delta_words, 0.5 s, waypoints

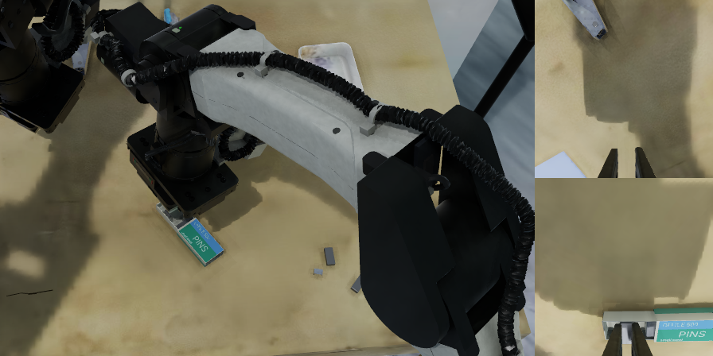R -1 683 363, -4 100 -4, 64 -1 -77, 8. L -148 644 441, 8 97 23, 90 3 -44, 14. Camera 703, 12 85 51, 99 -14 0

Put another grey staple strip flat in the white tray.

R right 4 down 7 away 2 tipaway 1 tipright 2 close 6 L up 2 tipaway 1 close 1
